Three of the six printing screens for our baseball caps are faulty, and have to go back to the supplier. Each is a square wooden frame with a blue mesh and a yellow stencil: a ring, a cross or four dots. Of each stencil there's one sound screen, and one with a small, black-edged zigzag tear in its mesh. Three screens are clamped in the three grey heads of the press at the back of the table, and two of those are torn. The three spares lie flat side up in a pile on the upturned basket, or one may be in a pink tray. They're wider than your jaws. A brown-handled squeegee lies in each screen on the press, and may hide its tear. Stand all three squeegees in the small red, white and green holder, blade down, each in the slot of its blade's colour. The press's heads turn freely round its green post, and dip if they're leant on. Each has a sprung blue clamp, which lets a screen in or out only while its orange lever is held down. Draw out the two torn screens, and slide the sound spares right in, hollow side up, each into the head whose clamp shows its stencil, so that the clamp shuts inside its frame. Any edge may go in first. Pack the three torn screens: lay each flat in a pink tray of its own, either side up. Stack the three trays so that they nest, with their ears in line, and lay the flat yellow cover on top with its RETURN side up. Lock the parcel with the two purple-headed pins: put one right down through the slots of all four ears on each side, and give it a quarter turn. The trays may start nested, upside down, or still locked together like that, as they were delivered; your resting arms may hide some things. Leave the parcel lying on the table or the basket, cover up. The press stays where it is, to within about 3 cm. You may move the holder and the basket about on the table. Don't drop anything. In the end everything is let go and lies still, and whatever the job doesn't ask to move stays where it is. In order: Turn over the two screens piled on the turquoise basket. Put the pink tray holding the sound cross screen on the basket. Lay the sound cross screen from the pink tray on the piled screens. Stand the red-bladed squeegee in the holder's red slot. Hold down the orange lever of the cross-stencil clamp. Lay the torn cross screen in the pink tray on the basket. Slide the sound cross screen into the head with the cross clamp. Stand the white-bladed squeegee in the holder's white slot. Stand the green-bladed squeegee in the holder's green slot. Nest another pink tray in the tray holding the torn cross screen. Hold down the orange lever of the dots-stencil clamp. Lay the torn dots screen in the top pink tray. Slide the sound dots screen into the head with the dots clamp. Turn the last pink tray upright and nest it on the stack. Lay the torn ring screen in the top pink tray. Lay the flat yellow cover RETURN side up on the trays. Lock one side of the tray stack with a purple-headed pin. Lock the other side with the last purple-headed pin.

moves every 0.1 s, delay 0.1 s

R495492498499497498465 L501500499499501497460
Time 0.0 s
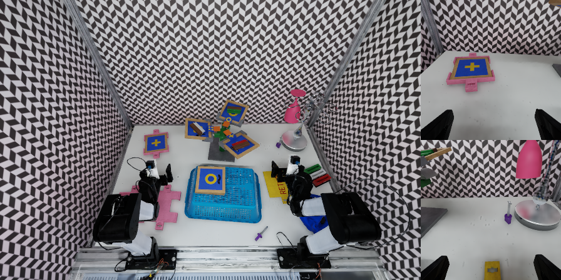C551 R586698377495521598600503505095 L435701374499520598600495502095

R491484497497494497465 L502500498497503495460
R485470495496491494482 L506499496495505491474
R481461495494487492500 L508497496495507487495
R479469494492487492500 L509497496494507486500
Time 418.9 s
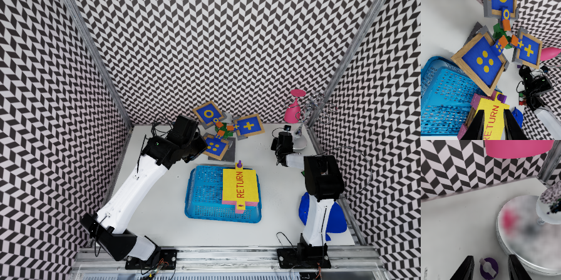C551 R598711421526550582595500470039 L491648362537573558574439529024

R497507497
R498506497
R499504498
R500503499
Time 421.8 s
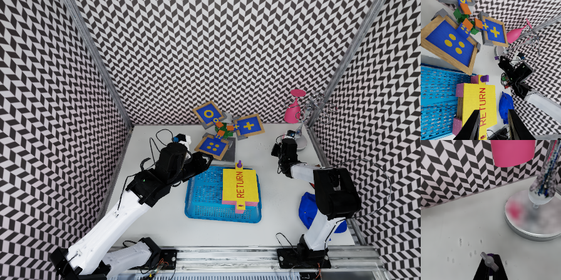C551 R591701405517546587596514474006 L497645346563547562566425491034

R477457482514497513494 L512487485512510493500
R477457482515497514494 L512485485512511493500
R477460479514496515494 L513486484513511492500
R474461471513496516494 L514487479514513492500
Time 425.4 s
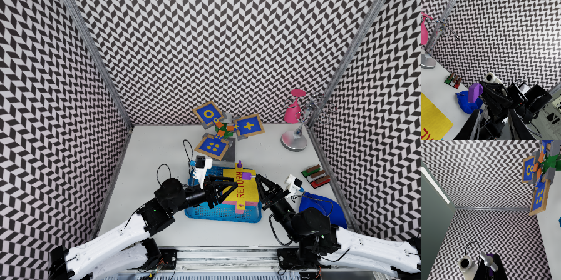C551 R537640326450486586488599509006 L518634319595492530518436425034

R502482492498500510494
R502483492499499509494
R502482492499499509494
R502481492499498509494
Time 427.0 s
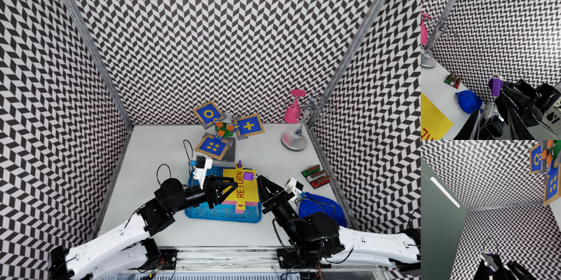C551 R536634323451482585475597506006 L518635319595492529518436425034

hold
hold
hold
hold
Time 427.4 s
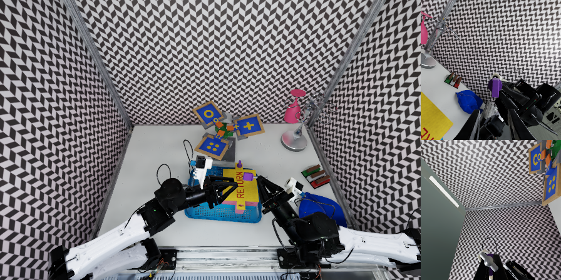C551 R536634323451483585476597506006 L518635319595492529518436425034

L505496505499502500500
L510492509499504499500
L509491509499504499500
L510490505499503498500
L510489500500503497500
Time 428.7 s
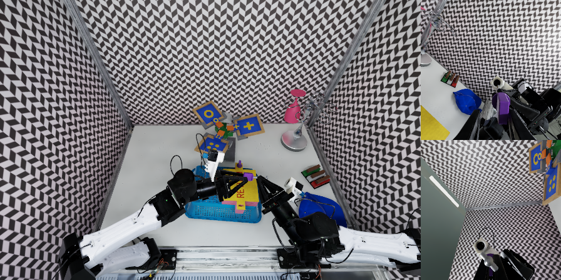C551 R536634322450483585476597506006 L527635323597496525516435426034

L502488500501499496500
L500488500501499496500
L500489500501499496500
L499489501501499496500
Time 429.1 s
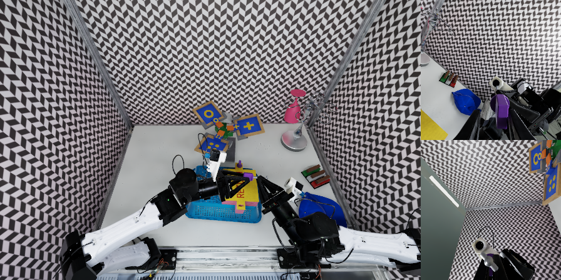C551 R536634322450483585476597506006 L527635322597495524515435426034

L499490501501499496500
L500491501501499497466
L500493501500499498466
L500497502500499499487
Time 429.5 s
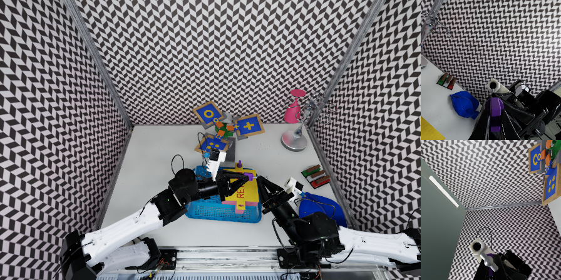C551 R536634323451483585477597506006 L527632322597493524514436425009

L499498502499499499492
L499498502499499499492
L499498502499499499492
L499498502
L500498502
L500498502
L499498501
L500498501
L499498501
L499499501
L499498501
L499498501
hold
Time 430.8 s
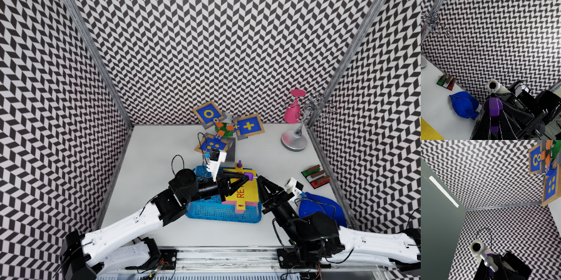C551 R536634323451483585477597506006 L527632322597493524514435425009

hold
hold
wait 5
R500500500500500501540
R500500500500500501540
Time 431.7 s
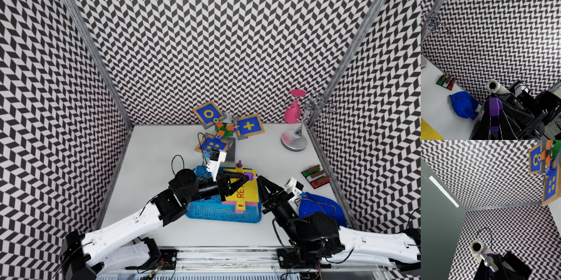C551 R536634322450482585475597506017 L527632323596492525514434427009

R500503501500501499528
R500507502499502496500 L502508496502503504492
R500509502499503495500 L503510495502504505492
R500509502499502495500 L502510495502504505492
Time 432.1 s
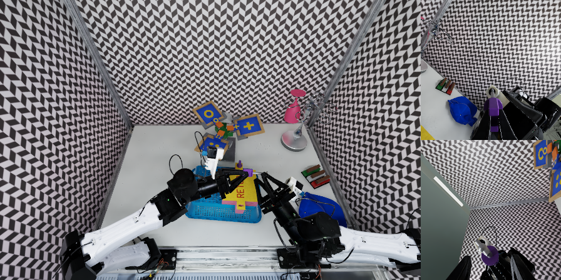C551 R536632322450479584471596506045 L527629324595489528514433427009

R501508503499503495500 L502510496501503504492
R505509496499503496500 L502509496501503504492
R510508489499502497500 L502507497500502503492
R517505477 L501506498
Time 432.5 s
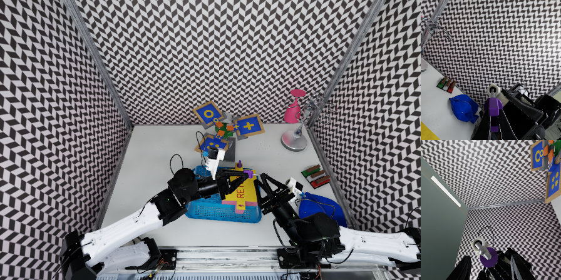C551 R536634320449482584474596505045 L527631323596491525514435425009

R524503472500503498500 L501503499
R524487483500506497500 L500503500501501502492
R523473499500509496500 L500504501502501503492
R523459511499511496500 L499504502502502505492
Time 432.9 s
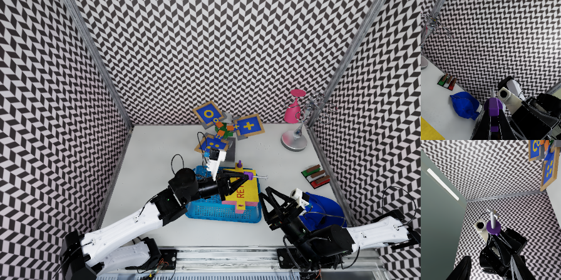C551 R540632311446483582476597504045 L527633322597494524515436425009

R520453513499508494500 L500506502503503508492
R515460514499506489500 L501506500505505510492
R511468515499505485500 L502509499506507512492
R504484511499502486500 L502511499504506510492
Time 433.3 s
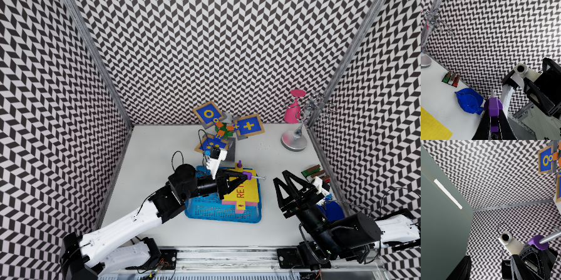C551 R548613316454485587476597504045 L527633323598500521517441421009

R504491513499500483500 L503514499504506512492
R506493517498500481500 L503515498504507514492
R512487521497500480500 L502514498505508515492
R515499523495499479500 L501516498506508516492
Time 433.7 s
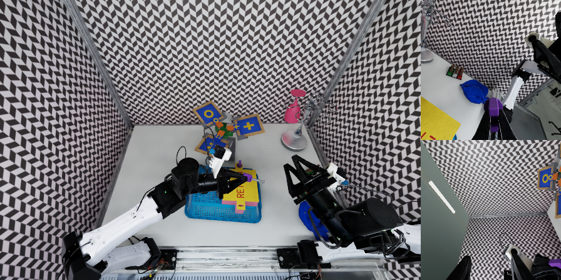C551 R554604323460491591488599505045 L527636323598511515518447417009

R514517524493497476500 L501520497506509518492
R507528520492495477500 L501520497505509517492
R500537515492492480500 L501520498505508517492
R495540511493489484500 L500521497505508516492
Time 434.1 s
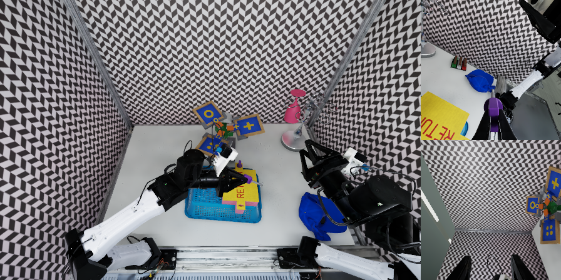C551 R564607332468503595508600500045 L527639323596525508519455413009

R499543512494491485500 L499520497505508516492
R499531507496492490500 L499517498504506513492
R498528503499492492500 L499516498504506513492
R498529503501493494500 L499516497504507513492
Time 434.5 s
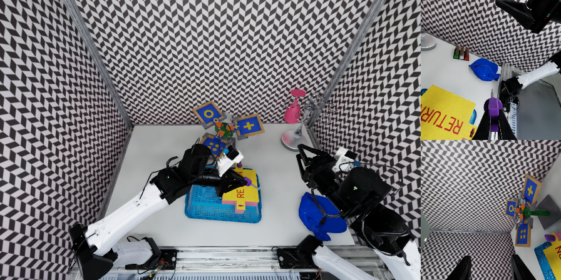C551 R565620336466515593522597492045 L527642322593537504519463409009

R504536507501496493500 L500516497504508515492
R503521506503497496500 L500515496503506512492
R501518504505497497500 L499517496503507513492
R499519503507497498500 L499519496504507515492
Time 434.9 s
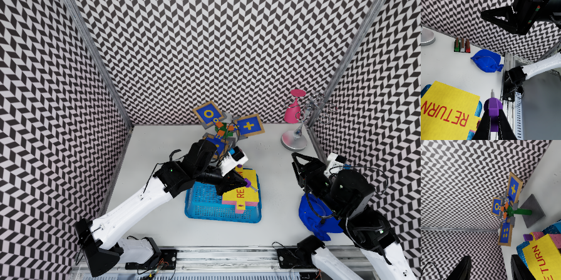C551 R567634339466522591529595488045 L527645322588547500516469406009

R503527504506498498500 L500518498505507516492
R503522505506499499500 L499521498507508519492
R502514504507499500500 L497525496508510523492
R499500502508499501500 L497527497509511525492
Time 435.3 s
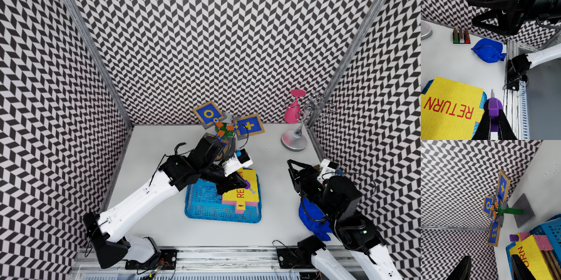C551 R568646340466525591532594486045 L528647322581559496512478403009

R500492502508499501500 L495530497509511527492
R501486502507500501500 L492532496509511528492
R501487502507500501500 L491532496509511528492
R501489501506500501500 L490531496509510528492
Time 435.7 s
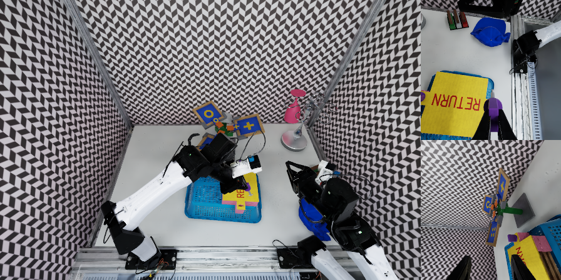C551 R567647340466523591532594488045 L529652322565575495504490401009

R501489501506500501500 L489530496509509527492
R501492501504500501500 L489526496507507522492
R501495501 L490523496504504517492
L491520496502502512492
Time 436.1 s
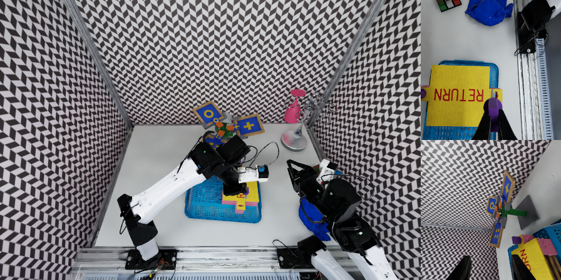C551 R568644340466519592531595492045 L528658322550587496496498400009

L495517496502502509492
L498517495501501508492
L498520494501501508492
L498520495500501508492
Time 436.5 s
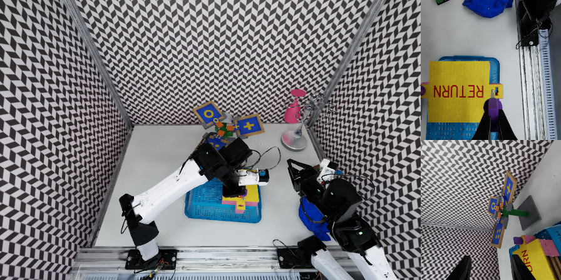C551 R568644340465518592531595493045 L527659321547588497494500400009

L498517497500500507492
L499511499500500505492
L499511498500499505492
L499511498499499505492
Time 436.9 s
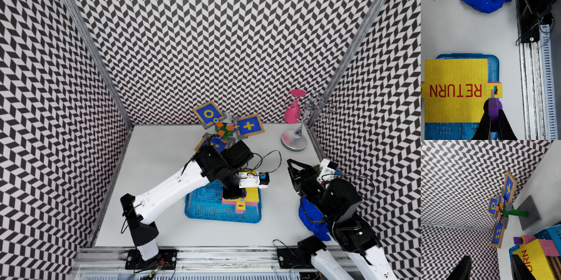C551 R568644340465518592531595493045 L527661320545589497493500400009

L499511498499499505492
L499510499499499504492
L498509499499499504492
L498506499
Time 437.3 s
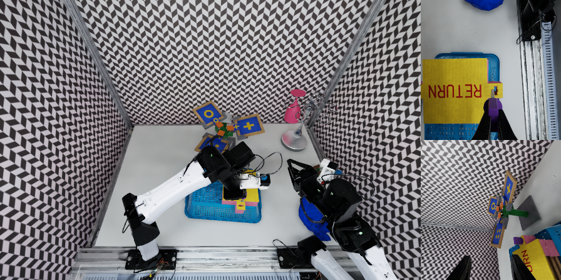C551 R568644340465518592531595493045 L527663320542591498493501400009

L498503499
hold
hold
hold
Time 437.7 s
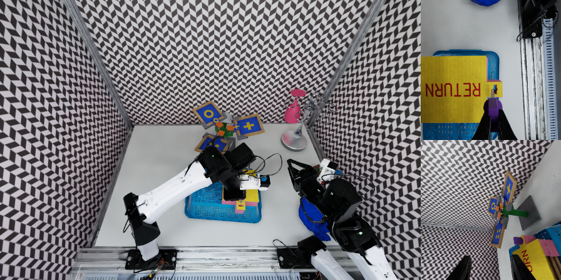C551 R568644340465518592531595493045 L527664320541591497493500400009

hold
hold
L501502498
L502505497499500502492
L503506497
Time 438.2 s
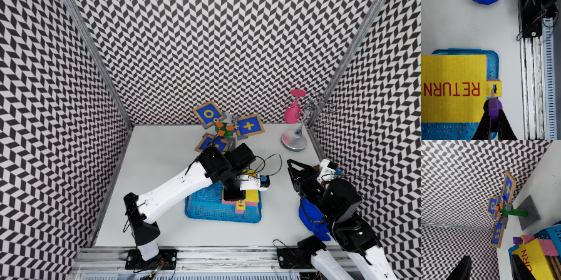C551 R568644340465519592531595493045 L526665319539592496494499400009

L504503498
L503504500501500501492
L503507500
L503507501
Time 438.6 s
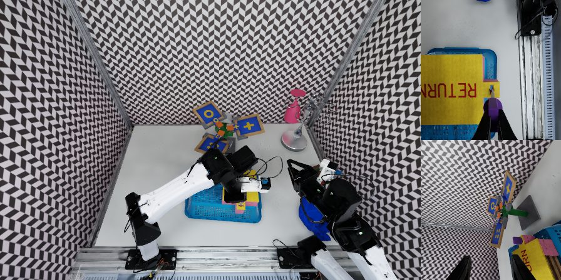C551 R568644340465519592531595493045 L527666318538593496494498400009

L503504502
L504498503
L504498503
L504498503
L504498503
L504498503
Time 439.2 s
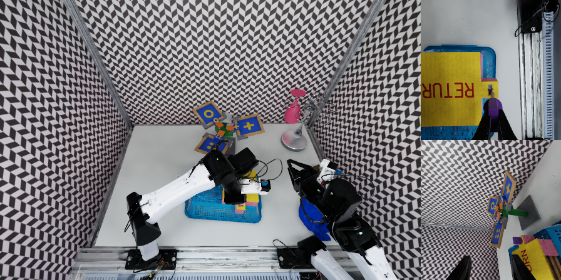C551 R568644340465519592531595493045 L527668318537593496494498400009

L503498502
L501498501
hold
hold
